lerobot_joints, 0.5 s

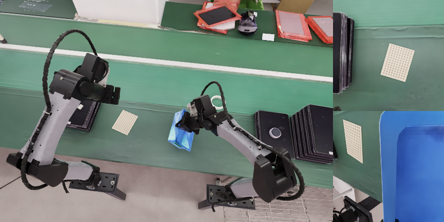R joints 32 85 57 -30 -29 50, 260 -46 138, 13 66 -74, -10 -73 -68, 7. L joints -17 78 98 -84 -8 -13, 277 251 305, 46 1 -89, -2 -100 -2, 93. Camera -120 -15 931, 49 3 -87, 10 -99 2
{"right_j1.pos": 32.3, "right_j2.pos": 85.2, "right_j3.pos": 57.3, "right_j4.pos": -29.7, "right_j5.pos": -29.4, "right_j6.pos": 49.8, "right_grip.pos": 7, "left_j1.pos": -16.6, "left_j2.pos": 78.4, "left_j3.pos": 98.2, "left_j4.pos": -83.6, "left_j5.pos": -8.3, "left_j6.pos": -13.3, "left_grip.pos": 100}

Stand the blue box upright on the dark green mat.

{"right_j1.pos": 46.6, "right_j2.pos": 101.2, "right_j3.pos": 77.0, "right_j4.pos": -51.4, "right_j5.pos": -7.0, "right_j6.pos": 63.9, "right_grip.pos": 0, "left_j1.pos": -16.6, "left_j2.pos": 78.4, "left_j3.pos": 98.2, "left_j4.pos": -83.6, "left_j5.pos": -8.3, "left_j6.pos": -13.3, "left_grip.pos": 100}
